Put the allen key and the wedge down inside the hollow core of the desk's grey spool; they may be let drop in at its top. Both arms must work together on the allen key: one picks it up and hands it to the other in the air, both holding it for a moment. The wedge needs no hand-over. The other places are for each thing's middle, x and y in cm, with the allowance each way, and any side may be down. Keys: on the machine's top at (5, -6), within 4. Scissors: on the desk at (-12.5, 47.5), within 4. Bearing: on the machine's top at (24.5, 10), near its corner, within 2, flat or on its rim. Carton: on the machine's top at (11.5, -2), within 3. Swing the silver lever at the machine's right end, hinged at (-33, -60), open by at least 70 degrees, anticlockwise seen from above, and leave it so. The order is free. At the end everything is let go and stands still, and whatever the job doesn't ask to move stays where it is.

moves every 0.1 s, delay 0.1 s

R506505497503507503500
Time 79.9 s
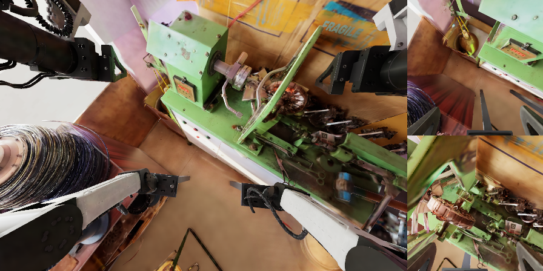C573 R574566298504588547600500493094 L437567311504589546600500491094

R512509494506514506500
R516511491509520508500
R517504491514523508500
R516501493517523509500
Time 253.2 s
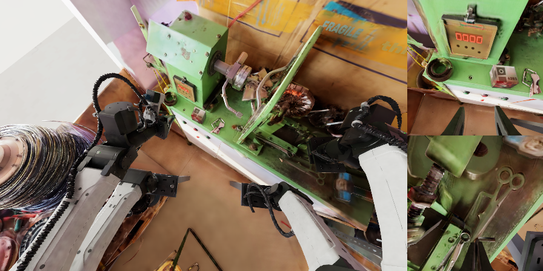C573 R590623262522597499498500400004 L465613303539560570590492457036

R468476498501497514500 L537510484501512496500
R468474499501496514500 L538509483501513496500
R468474498501496514500 L537507484502512496500
R468475497501497513500 L536505486502511496500
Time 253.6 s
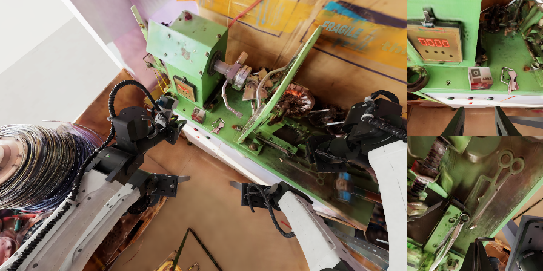C573 R583618262512599500503499400004 L479613297554556563580489441036

R468475496500497514500 L536506485502511496495
R467475495500497514500 L535505485503511495495
R468474495500497514500 L534506485503510495500
R473481495500498511500 L534507484503511495500
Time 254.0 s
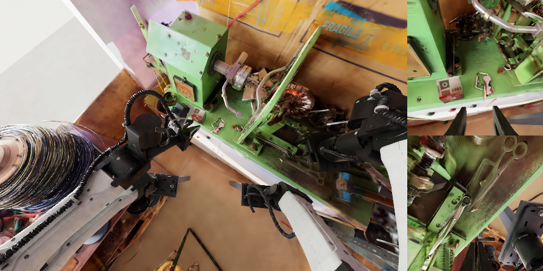C573 R577612263503600500507500400004 L492612291568549555568488428031

R479487494500499509500 L535505483504511495500
R484491494500500507500 L534503484504510495500
R487491496500501505500 L534500483505510494500
R489491497501501505500 L534498483505510493500
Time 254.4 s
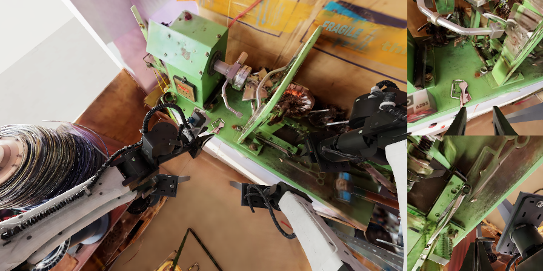C573 R575611262499600499508499400004 L503612284577545546556487418031

R489491497501501504500 L533499482506510493500
R489491497501500504500 L533496481506511492500
R490491497501501504500 L533494480507511492500
R490491497501500504500 L533493480507511491500
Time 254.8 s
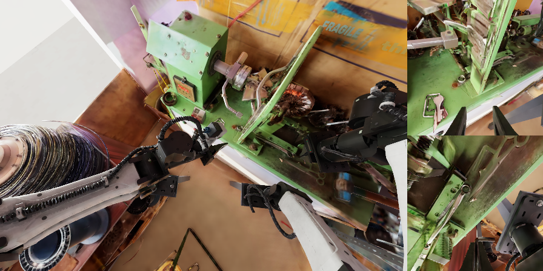C573 R575611262499600499508499400004 L515612277585539535543488410031

R490491497501500504500 L535491480507510491500
R490491498501500504500 L536488481508510490500
R490491498501500504500 L538484482508510489500
R490491498501500504500 L542477485509510487500
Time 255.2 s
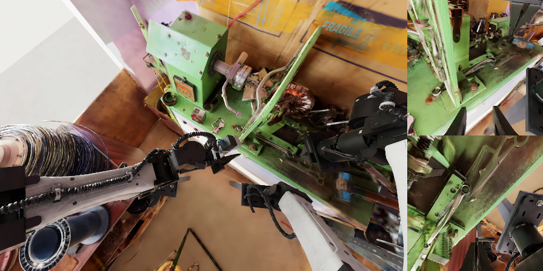C573 R575611262499600499508499400004 L526613268591534524529489405031

R490491498501500504500 L545473487511510486500
R490491498501500504500 L545473486511511486500
R491492498501501504500 L531479490509508489500
R493495498 L528483493509507491500
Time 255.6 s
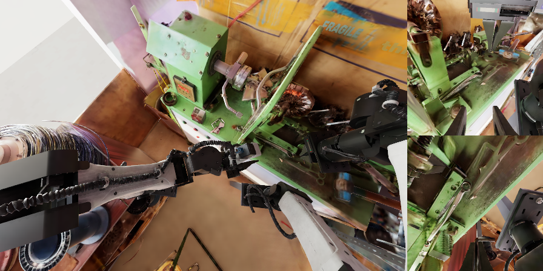C573 R574610262497600499508499400004 L539609263596524516518492402031

R496497498 L528487494508507493500
R497498499 L530492493507507494500
R498498499 L527495492506507495500
R499498500 L517497492505506497500
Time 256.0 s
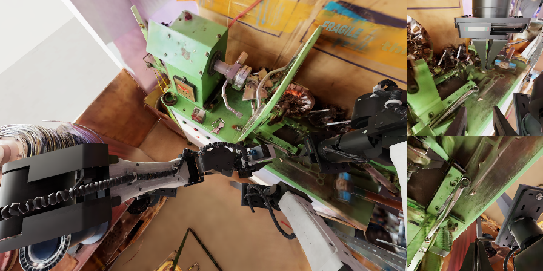C573 R573609261495600499508499400004 L547605262598516513514495401031

L514498494505505498500
L513500496504504498500
L514503497504504499500
L513505497503504500500
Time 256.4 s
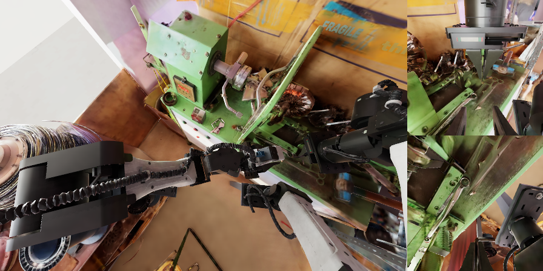C573 R572609261495600499507499400004 L552604262598513511512496401031

L512504496503504500500
L512504496503504500500
L512505496503503501500
L510506496503503501500
